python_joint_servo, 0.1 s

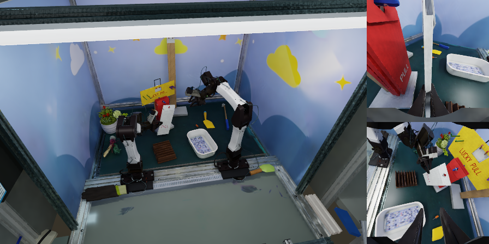R joints 23 88 103 -71 -34 -62, 280 -73 331, 20 70 -69, 96 -1 28, 33. L joints -6 87 33 28 55 18, 335 128 153, 43 -87 -23, -89 -45 4, 9. Camera -795 143 1051, 77 -12 -62, -15 -99 0
right.servo_j([0.409, 1.536, 1.797, -1.246, -0.599, -1.089])
right.gripper.move(0.033)
left.servo_j([-0.110, 1.514, 0.582, 0.485, 0.966, 0.320])
left.gripper.move(0.009)

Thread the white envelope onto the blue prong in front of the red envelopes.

left.servo_j([-0.086, 1.549, 0.621, 0.541, 0.975, 0.321])
left.gripper.move(0.000)
